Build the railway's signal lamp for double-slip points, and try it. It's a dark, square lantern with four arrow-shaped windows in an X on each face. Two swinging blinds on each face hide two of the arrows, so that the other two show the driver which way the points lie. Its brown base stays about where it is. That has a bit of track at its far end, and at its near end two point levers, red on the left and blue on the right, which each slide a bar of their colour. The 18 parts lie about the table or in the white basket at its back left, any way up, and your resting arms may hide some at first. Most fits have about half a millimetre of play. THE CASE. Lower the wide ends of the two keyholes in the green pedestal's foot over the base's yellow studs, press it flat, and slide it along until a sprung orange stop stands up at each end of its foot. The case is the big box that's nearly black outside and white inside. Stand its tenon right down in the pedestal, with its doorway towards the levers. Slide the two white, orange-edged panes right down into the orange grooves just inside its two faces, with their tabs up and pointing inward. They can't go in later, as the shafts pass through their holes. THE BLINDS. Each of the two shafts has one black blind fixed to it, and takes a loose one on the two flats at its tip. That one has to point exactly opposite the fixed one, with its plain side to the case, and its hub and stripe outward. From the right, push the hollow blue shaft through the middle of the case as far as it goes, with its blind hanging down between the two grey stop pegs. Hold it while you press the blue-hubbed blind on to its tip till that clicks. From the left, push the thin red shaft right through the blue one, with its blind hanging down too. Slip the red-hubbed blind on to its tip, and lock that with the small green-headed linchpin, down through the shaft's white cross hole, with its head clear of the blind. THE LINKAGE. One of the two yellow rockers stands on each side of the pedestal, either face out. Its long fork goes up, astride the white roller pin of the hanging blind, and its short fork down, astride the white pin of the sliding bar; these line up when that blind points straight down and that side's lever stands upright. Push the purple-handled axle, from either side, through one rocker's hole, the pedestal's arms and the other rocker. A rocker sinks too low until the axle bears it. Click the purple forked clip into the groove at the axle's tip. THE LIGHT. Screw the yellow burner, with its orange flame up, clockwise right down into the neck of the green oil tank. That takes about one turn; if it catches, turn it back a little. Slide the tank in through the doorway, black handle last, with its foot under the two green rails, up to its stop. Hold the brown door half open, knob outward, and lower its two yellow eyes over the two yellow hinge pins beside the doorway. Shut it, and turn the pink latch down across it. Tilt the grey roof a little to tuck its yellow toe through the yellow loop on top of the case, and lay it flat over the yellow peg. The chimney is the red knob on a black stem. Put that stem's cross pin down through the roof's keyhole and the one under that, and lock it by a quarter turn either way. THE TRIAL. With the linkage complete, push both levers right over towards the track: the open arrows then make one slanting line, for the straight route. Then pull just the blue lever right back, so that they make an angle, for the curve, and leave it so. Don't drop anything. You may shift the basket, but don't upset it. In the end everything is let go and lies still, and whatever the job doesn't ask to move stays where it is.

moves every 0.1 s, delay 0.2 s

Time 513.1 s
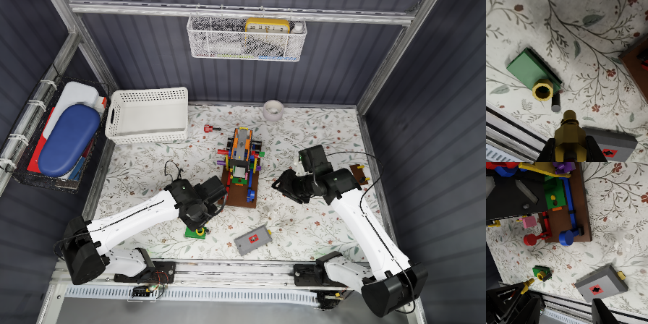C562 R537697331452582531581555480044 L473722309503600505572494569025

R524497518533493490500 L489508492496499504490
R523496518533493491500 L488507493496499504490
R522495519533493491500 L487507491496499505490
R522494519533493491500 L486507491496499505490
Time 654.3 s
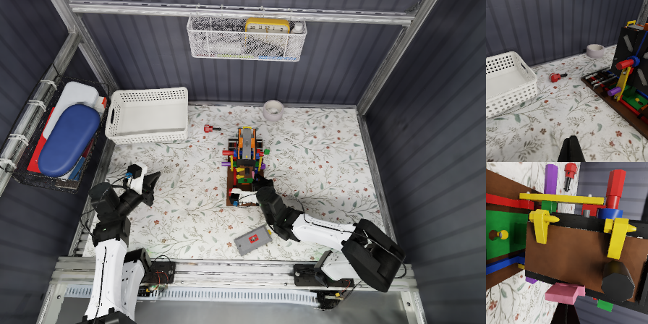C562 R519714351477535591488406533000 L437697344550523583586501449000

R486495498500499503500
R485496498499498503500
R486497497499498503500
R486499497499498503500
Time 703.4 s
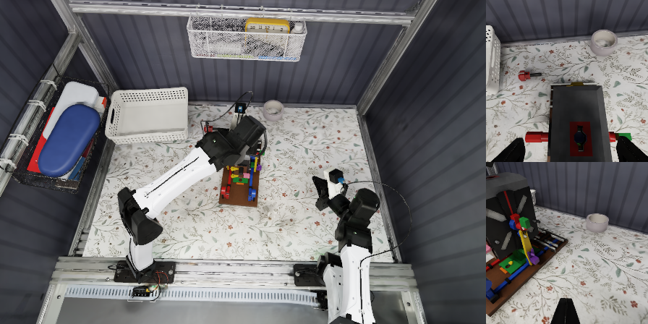C562 R565697341453525584587500549000 L500679372505567574599507487077

L475481513502520509500
L483479509503518506500
L481478516505519505500
L480479519505521506500
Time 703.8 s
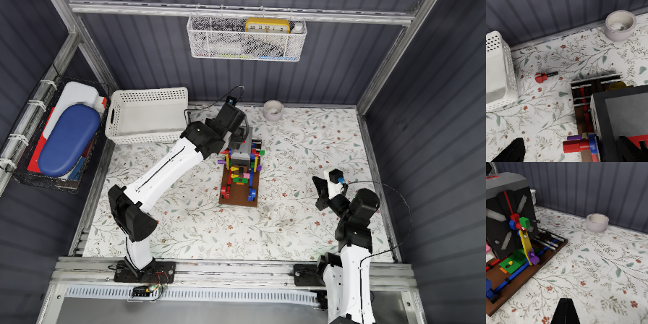C562 R565697341453525584587500549000 L489682378505572569595518474077

L485478515506519504500
L484480519506519505482
L486486520506522506482
L491485517506519505489
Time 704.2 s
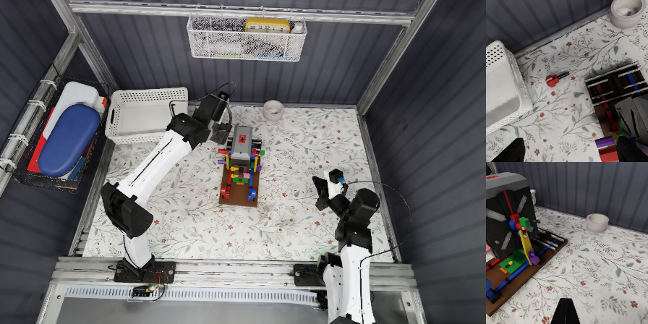C562 R565697341453525584587500549000 L480684385509575566587526458065

L490494521506520506480
L492501525505521508480
L498502522505519506489
L497510524504519508481
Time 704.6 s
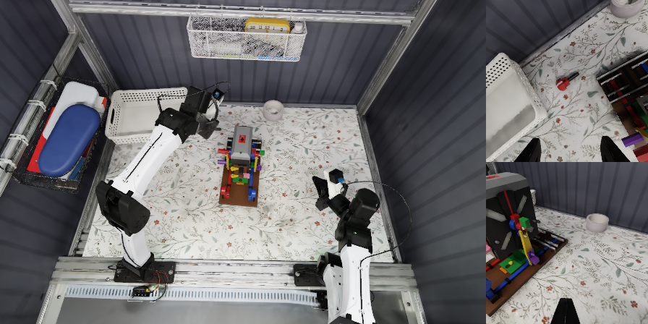C562 R565697341453525584587500549000 L473686391513576563577533445041

L500512525505521508481
L503505521505518506490
L503512523505519507500
L504515523505521508500
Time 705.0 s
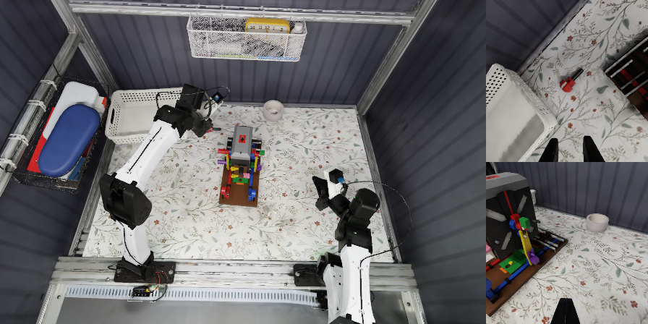C562 R565697341453525584587500549000 L470694396515579560565538434022

L506507521506518506500
L507512521505518507500
L510515522505520508500
L511508520506517505500
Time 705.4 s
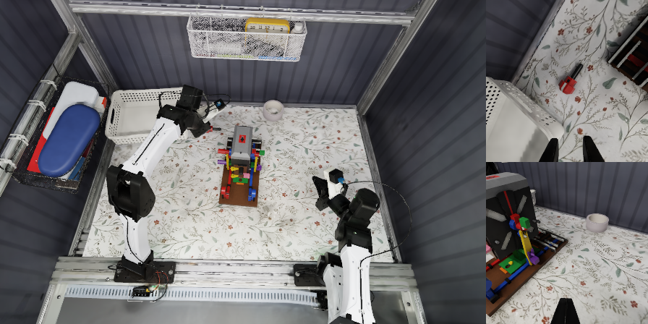C562 R565697341453525584587500549000 L469705401516583554548541423022

L511509522506518506500
L511509524507519507500
L511502523508517505500
L511508523507518506500
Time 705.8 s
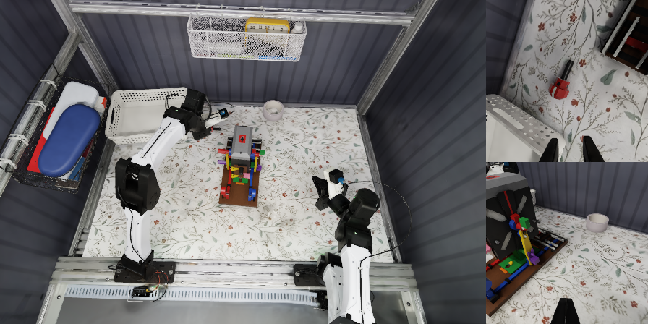C562 R565697341453525584587500549000 L470715404516585550533543416022

L511511524506519507500
L511504523507516505500
L510506522506515505500
L510504519506514504500
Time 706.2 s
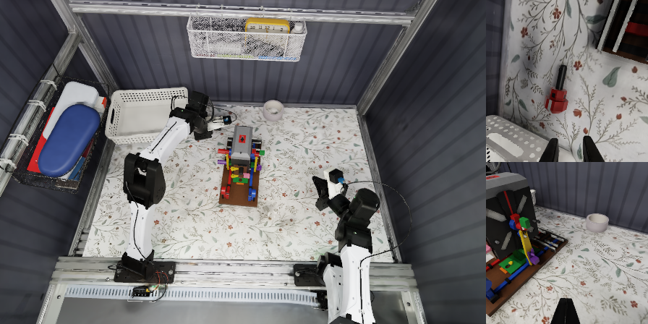C562 R565697341453525584587500549000 L472726408515587546514544411022

L510501520506514503500
L509501518506512503500
L509498517506509501500
L509495515506506499500
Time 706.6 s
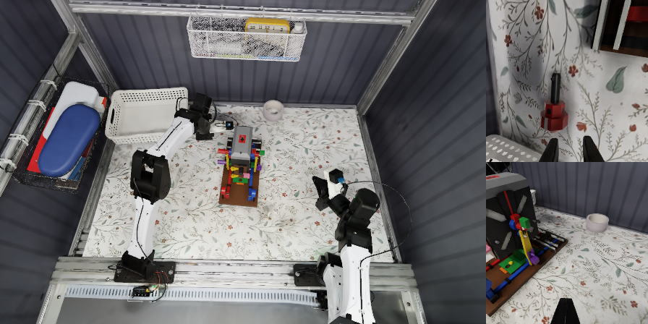C562 R565697341453525584587500549000 L472731411515588544502545411022

L509492516506504497500
L509490516506503496500
L509490516506502496500
L509491515506502496500
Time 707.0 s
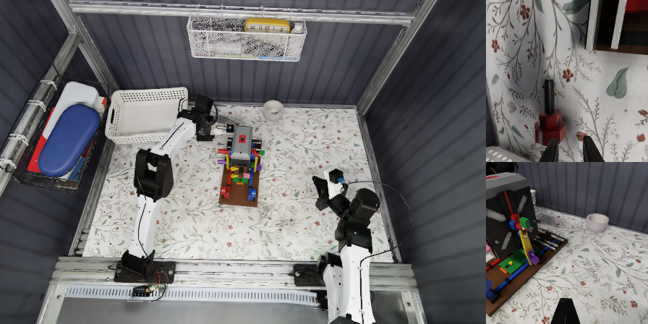C562 R565697341453525584587500549000 L473735412515589543498544410022

L509491515506502496500
L509489514506502496500
L509486513506502496500
L509483512506502496500
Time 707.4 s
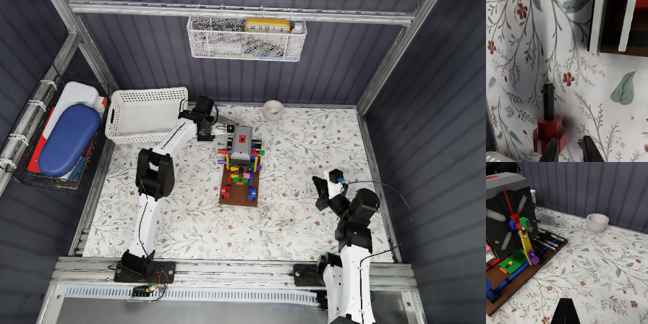C562 R565697341453525584587500549000 L473738414515589543497544410022

L508482512506502496500
L508483511506502496500
L508485510505502496500
L507487508505501497500
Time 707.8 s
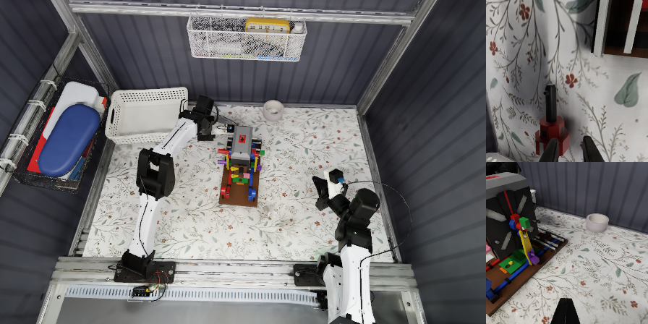C562 R565697341453525584587500549000 L474736415515588544497545411022

L505491506504501498500
L503496503
L502497501
L501498499
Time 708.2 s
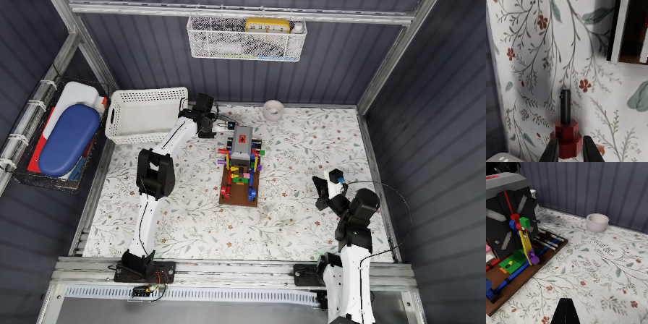C562 R565697341453525584587500549000 L475734417518586548498549413022

hold
hold
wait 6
L500497500
L500497500
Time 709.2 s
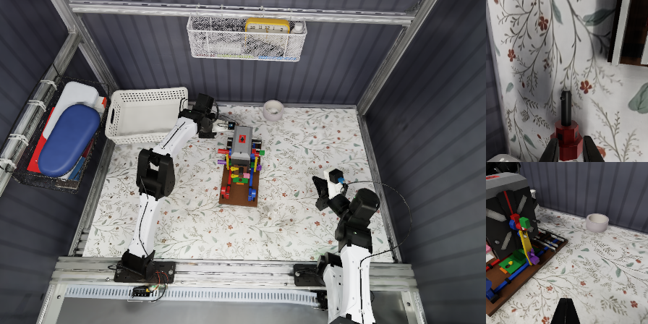C562 R565697341453525584587500549000 L475734417518586547498549413022

L500497500
L499497500
L499497501
L499496501
L500496501
L502503508
L504508513502500499500
L504509514
L503523512
L503534509497500501500
L503536508496500501500
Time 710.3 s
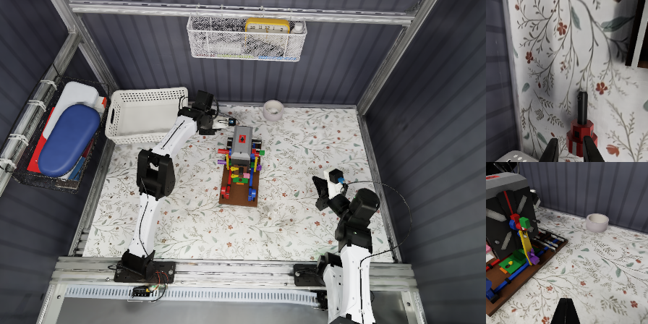C562 R565697341453525584587500549000 L476731420520583551498553415022

L503530505497500501500
L503524505
L503522505
L503524506
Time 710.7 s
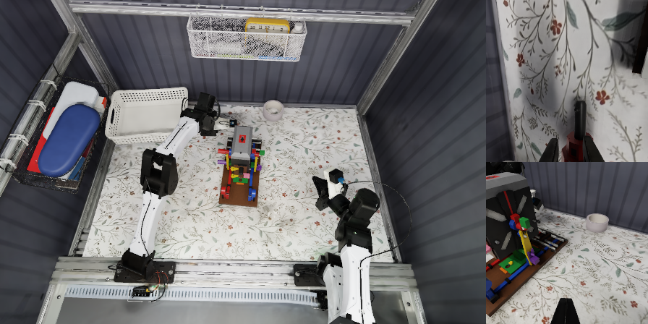C562 R565697341453525584587500549000 L477736421519584550498552414022

L504527506
L503529505497500500500
L502526504
L501522503
